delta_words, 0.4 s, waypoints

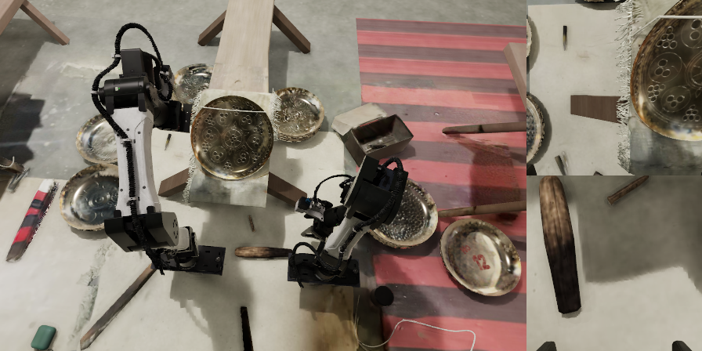R 158 988 329, -66 75 2, 24 18 95, 65. L -228 649 491, 3 89 45, 100 1 -9, 94. Camera 1106, 2 89 46, 100 -2 0

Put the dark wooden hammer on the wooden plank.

R left 5 up 4 near 7 tipnear 2 tipleft 2 close 1
